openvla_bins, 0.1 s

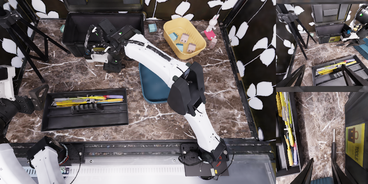R -130 -112 680, -40 24 89, 3 -96 28, 43. L -347 -21 492, 13 -63 77, 99 17 -3, 92. Camera 700, 3 -38 -93

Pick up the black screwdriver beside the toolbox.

132 120 133 131 130 128 120 128 128 128 128 128 128 251
